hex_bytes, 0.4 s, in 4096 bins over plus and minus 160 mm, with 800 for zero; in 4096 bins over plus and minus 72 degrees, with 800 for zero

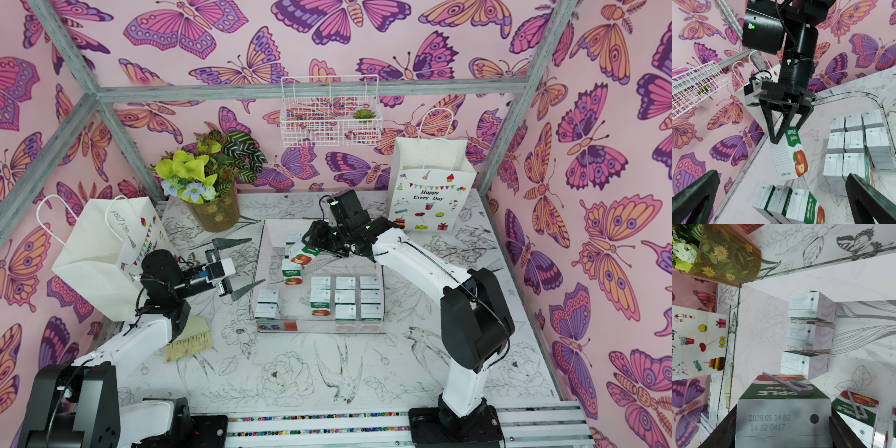R -62 723 520, -61 69 39, 77 63 10, 50. L -189 663 425, 92 2 40, 34 52 -79, 92. Camera 919, -1 78 62, 100 1 0

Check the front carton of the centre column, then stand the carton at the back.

979893A514D78706BC9437DF7B87C884C7DB2D5000
